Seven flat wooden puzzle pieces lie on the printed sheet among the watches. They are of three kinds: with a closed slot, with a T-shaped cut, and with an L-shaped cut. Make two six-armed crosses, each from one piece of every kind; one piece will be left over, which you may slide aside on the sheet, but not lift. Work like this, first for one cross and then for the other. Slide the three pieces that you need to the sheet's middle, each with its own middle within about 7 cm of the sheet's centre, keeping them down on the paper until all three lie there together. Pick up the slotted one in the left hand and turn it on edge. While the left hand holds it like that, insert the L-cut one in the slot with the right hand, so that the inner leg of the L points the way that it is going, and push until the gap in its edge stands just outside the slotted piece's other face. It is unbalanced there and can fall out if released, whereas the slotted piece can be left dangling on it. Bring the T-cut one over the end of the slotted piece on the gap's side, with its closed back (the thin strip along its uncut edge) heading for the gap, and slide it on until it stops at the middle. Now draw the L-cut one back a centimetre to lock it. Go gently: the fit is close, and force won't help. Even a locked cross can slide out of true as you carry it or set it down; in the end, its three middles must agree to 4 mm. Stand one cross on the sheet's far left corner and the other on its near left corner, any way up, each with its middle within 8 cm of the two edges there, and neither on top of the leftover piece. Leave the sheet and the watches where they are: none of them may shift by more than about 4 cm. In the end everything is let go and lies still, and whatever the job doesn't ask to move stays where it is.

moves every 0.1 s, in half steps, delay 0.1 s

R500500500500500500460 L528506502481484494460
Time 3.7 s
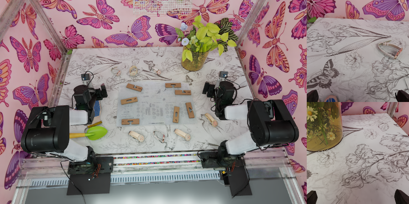C561 R587687381516541590599496484094 L424684377493537593600498508095

R500500500500500500460 L556512503465468487460
R500500500500500500470 L575514505452454482470
R500500500500500500490 L562518499444440481490
R500500500500500500495 L545542482432430482494
L537564467424428485500
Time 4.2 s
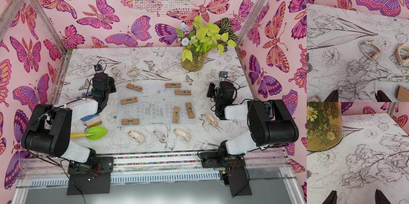C561 R587687381516541590599496484047 L441681382489551586598492517047

L538572454422428483500
L542566448424430483500
L544556448430432476500
L548548448433434472500
L555546443437436463500
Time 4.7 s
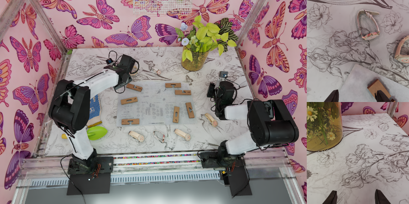C561 R587687381516541590599496484047 L457687385475583550582490557046

L565542444440438459500
L571540446442438455500
L578538449442440453500
L582536451441440451500
L584534452443440451500
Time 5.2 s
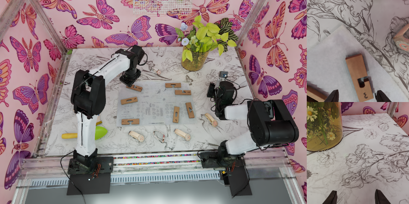C561 R587687381516541590599496484047 L472692385492598520554487583046

L556526453453456466500
L528518455464472483500
L506512459473484494500
L497510468480490500500
L494512474484494503500
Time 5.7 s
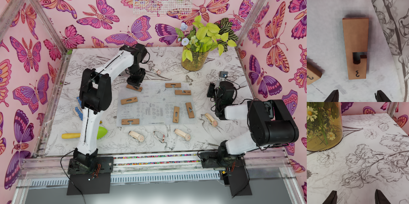C561 R587687381516541590599496484047 L482695383509600504535493593046

L494512476486496503500
L492510481488498505500
L493508487492498503500
L495504492
hold
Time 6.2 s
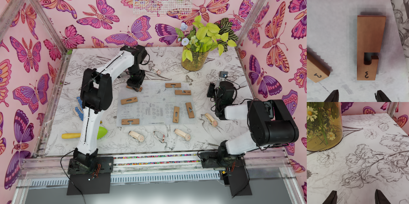C561 R587687381516541590599496484047 L482696380508600498533499594046

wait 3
L505514508
L509526513
L514532517
L514530521
L514520521
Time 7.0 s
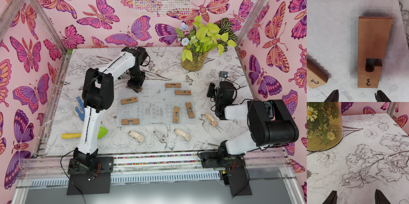C561 R587687381516541590599496484047 L482700380507600495533502595046

L512512519506502497500
L510512517506502497500
L509516513
L507518511
L507520509
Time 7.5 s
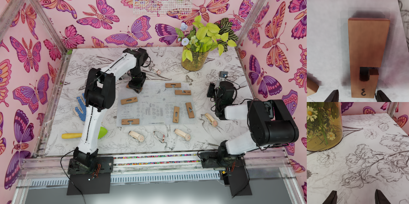C561 R587687381516541590599496484047 L482703382507600496532501595046

L505518506
L504516502
L502514502
L502512500
L502510500
